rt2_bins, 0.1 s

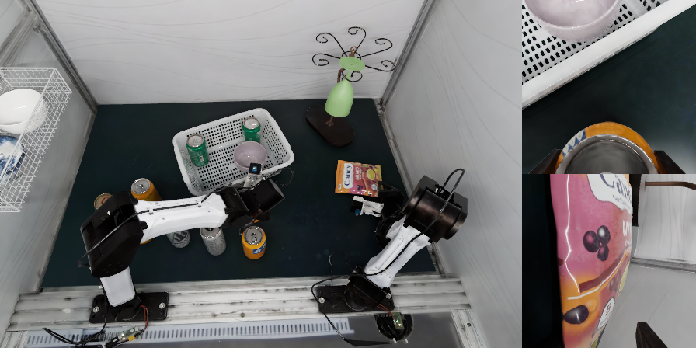R 323 -448 31, 95 0 -32, 32 0 95, 43. L 268 -34 93, 61 -11 -78, -21 -98 -3, 65. Camera -151 -40 892, 54 -2 -84, -4 -100 0

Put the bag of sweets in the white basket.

0 128 128 127 128 128 128 128 128 128 128 128 128 128 110
